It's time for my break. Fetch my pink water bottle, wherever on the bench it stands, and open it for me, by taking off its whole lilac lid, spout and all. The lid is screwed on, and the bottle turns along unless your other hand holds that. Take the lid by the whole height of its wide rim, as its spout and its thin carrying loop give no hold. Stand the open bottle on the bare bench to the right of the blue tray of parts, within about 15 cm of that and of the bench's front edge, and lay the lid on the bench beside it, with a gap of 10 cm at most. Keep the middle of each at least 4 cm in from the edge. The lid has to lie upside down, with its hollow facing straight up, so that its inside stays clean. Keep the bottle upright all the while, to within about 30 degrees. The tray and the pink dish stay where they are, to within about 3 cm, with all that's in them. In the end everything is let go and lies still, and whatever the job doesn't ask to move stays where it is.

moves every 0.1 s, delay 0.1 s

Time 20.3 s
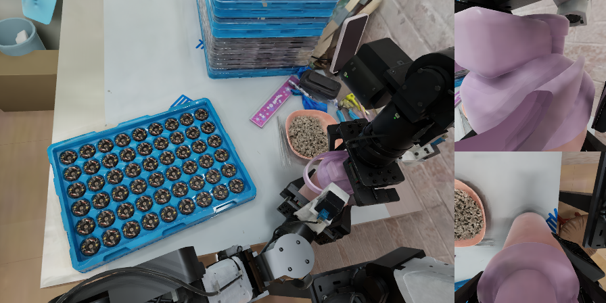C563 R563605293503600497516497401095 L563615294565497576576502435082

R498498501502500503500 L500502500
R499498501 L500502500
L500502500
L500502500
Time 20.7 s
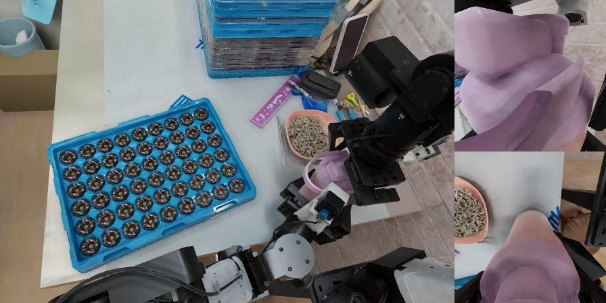C563 R563604294501600499516499401095 L563615294565497576576502435082

L500502500
L500502500
hold
R500500500500500500476 L500502500
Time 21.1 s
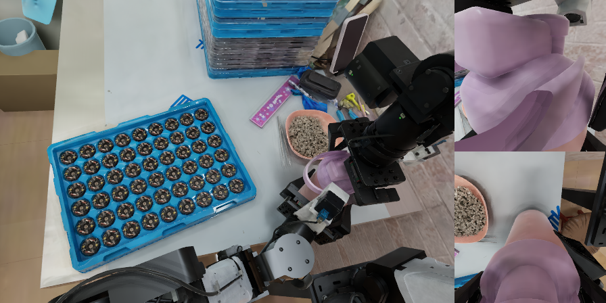C563 R563604294500600499516499401095 L563615294565497576576501435082

R500500500500501500476 L500502500
R500500502500501499484
R500500502501500500484 L500502500
R500500502501488500484
R500500502501475500490
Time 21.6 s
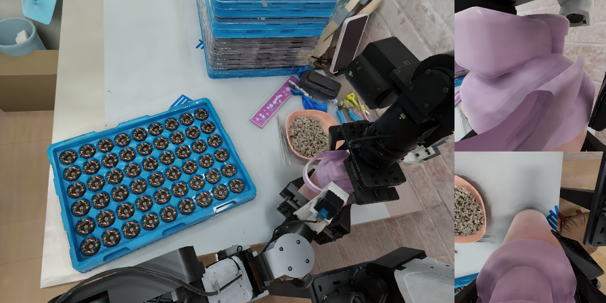C563 R563604293500600498517498401088 L563615295565497576576501435082

R500500502501457500490
R500500502501443500490
R500500502501434499490
R500500501501429499490
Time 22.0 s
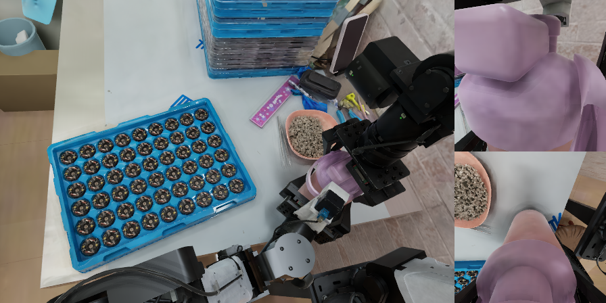C563 R563604293500600499549499413088 L563615295564497577577502436082

R500500501500428499490
R500500501500427499490
R501500500500434499490
R501501500500440499490
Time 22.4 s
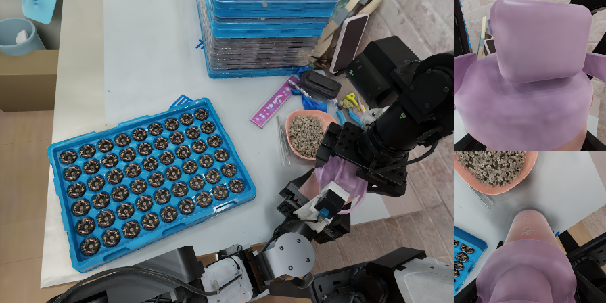C563 R563604294499600499592500460088 L563615295564497576576502436082

R501501500500458499490 L500502499
R501501499500474499490
R501493499500486498490
R501486499500493498490
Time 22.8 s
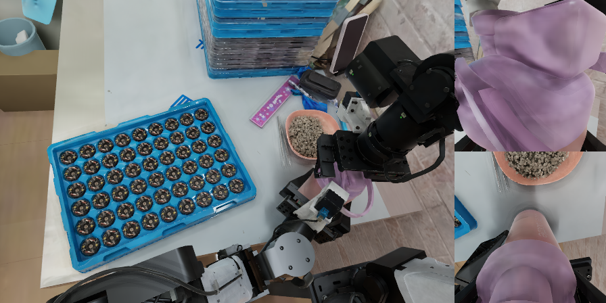C563 R562604294499600499600501499088 L563615295564497576576502436082

R502479499500496498490
R502475500500497498490
R502482500
R501490498
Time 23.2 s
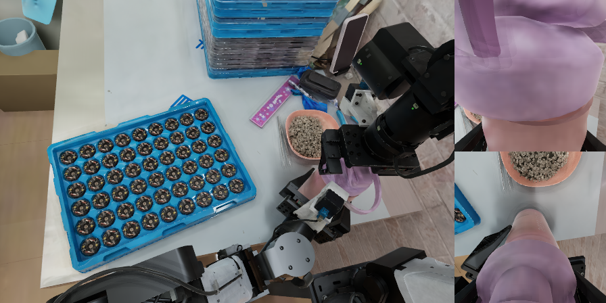C563 R562598295499600501600501502088 L563615295564497576576502436082

R502496496497499499490
R501497496497499499490
R500497497
R500497498
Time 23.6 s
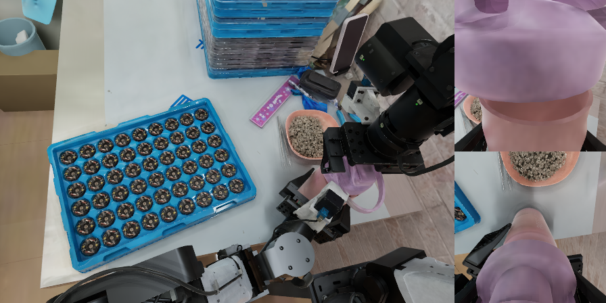C563 R563598294500600499600500503088 L562615295564497576576502436082

R500497499
R500498499
hold
hold
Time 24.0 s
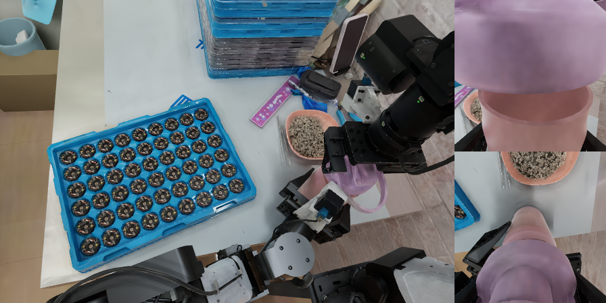C563 R563597294500600498600500504088 L562615295564497576576502436082

hold
hold
hold
R503488507 L500501500500500500514
R506476514501500501490 L500501500500500500514
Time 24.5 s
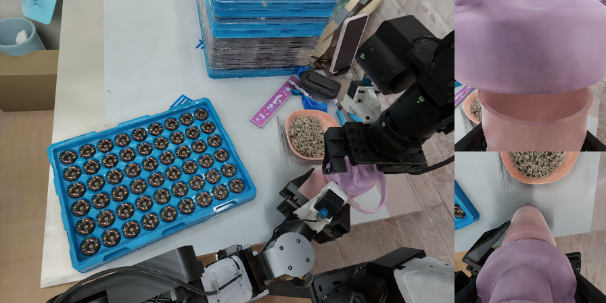C563 R563597294500600498600500504088 L562615295564497576576502436082

R498472521507496505490 L500501500500500500511
R489476520512491508490 L501497500
R479487516515488511490 L495491493
R472492517518487513490 L489488486
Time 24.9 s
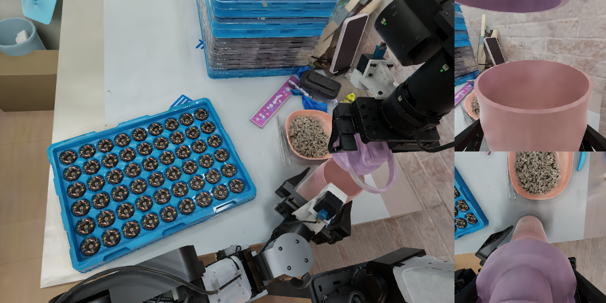C563 R563589300497600505600503507088 L562616295564499576576504436094

R469493518520487515490 L480480478499500496500
R468495517520486515490 L477461473500501492500
R474497516516489512490 L483447479502500487500
R473496518517489513490 L478440491497501481500
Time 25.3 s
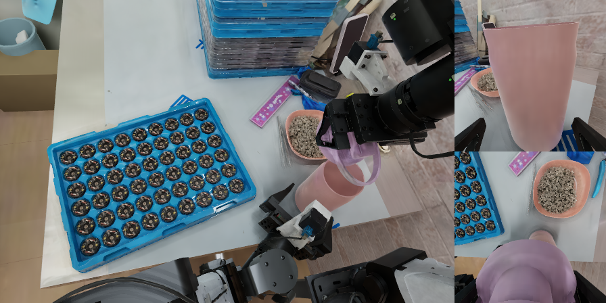C563 R555588304483596521597513522088 L554621286566507575575508434094

R471495519519489514490 L471446500491503479500
R475495516517490512490 L473457502491503482500
R473492517519489514490 L475458510488505479500
R470490520521488515490 L477462512485508478500
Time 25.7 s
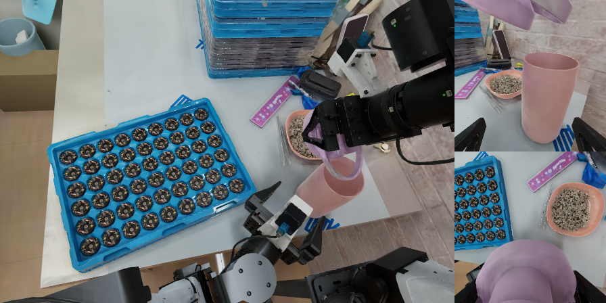C563 R550588307473592529594517531088 L546613287566505575575496434094

R466491521523486517490 L472466513482510478500
R464488523525485518490 L471464513481511477500
R462485524527485519490 L473464511480512477500
R462482524528484519490 L474468508479513478500
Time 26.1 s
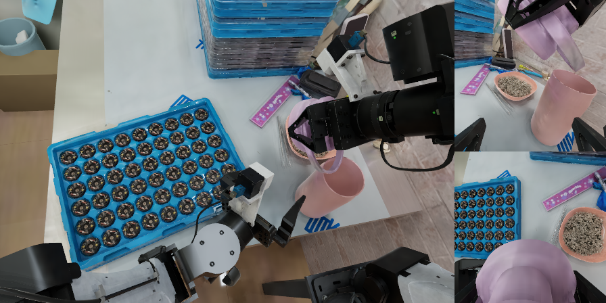C563 R544589310459583539587522543088 L534607293570506571570472434094

R461479524528484520490 L474470507479514478500
R461477524529484520490 L474472506479514478500
R461475524529483521490 L475472506479514479500
R461473522530483521490 L476472505479515479500
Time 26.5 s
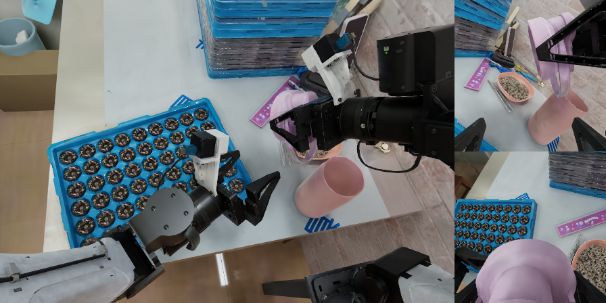C563 R536590316444568547578524558088 L523602299575507565558447438094

R461471521531483521490 L478470505479515480500
R462471521531483521490 L480470505478515480500
R462472520530483520490 L484471505478515482500
R462470519531483520490 L488470506478515482500
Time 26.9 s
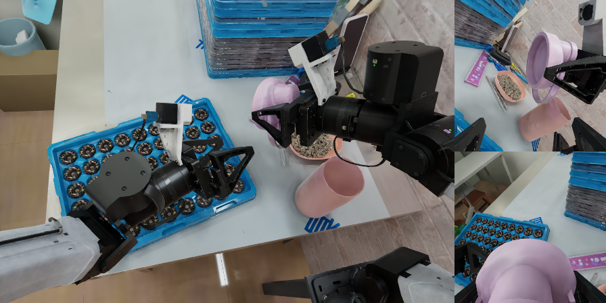C563 R527590321428549550565522572088 L513598304581506558543426448094

R462468517532483521490 L493467509478515482500
R462466514532483521490 L496463510479515482500
R463465512532483521490 L498463511478514483500
R465463510532484521490 L500467510479514485500
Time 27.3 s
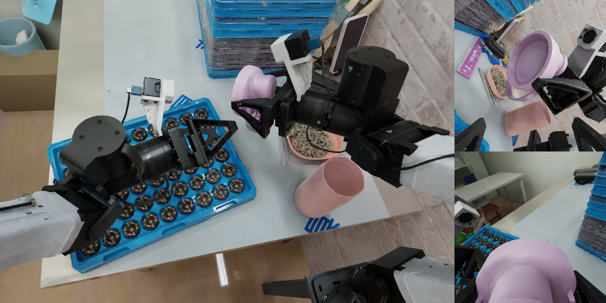C563 R515590329415526546550515585088 L509592311588505548524409466094

R474464504527487518490 L502475505483511489500
R485466497521491514490 L503480505483511491500
R493466493516494511490 L502485506483510492500
R496471492512495508490 L501483509484509492500
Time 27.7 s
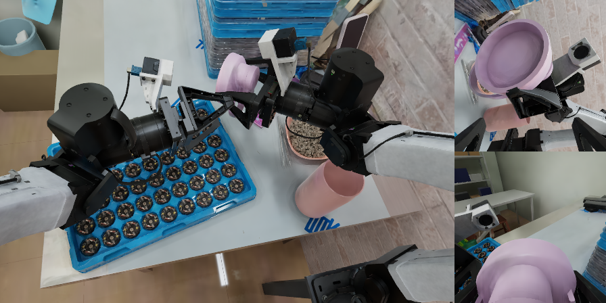C563 R510587332410511542542506590088 L509587313591504541514403478094

R497480492508496506490 L500485506489506494500
R497484493506497505490 L501485503490506494500
R498485494506498505490 L501485503491506494500
R498487495505498504490 L501483506492505494500
